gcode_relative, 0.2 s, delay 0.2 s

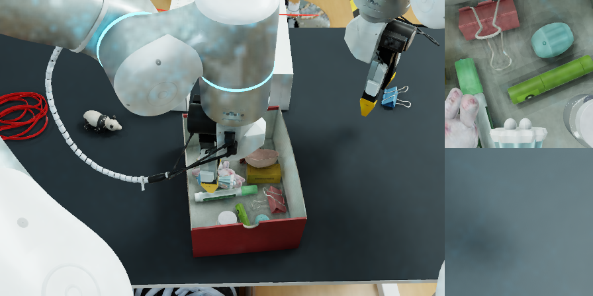R 808 -274 109, 0 0 -100, 83 -56 0, 79. L 605 51 110, 3 -2 -100, -99 11 -3, 32. Camera 91 41 843, 62 -1 -78, 0 -100 1

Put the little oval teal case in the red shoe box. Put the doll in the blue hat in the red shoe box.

T1 G91 G1 X33.1 Y-32.7 Z-10.0 A-0.2 B-0.1 C5.3 S78.9
T2 G91 G1 X-0.5 Y1.2 Z-14.3 A0.1 B0.1 C0.0 S0.0
